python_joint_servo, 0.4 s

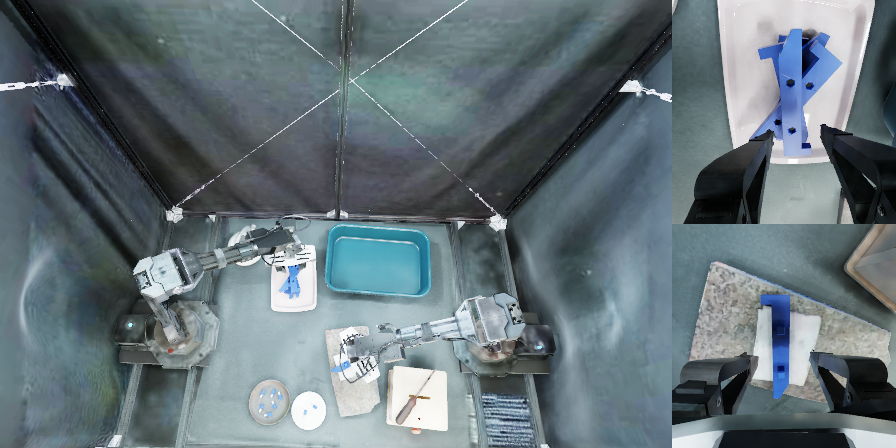R joints 9 16 11 0 62 160, -72 -57 63, -1 0 -100, -87 -49 1, 51. L joints 32 11 14 -1 65 -68, 194 141 99, -1 0 -100, 16 -99 0, 35. Camera -219 19 1258, 45 -1 -89, 2 -100 2
right.servo_j([0.152, 0.280, 0.189, 0.007, 1.083, 2.798])
right.gripper.move(0.051)
left.servo_j([0.565, 0.186, 0.239, -0.010, 1.143, -1.187])
left.gripper.move(0.035)

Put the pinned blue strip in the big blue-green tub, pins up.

right.servo_j([0.150, 0.299, 0.211, 0.007, 1.056, 2.795])
right.gripper.move(0.050)
left.gripper.move(0.034)
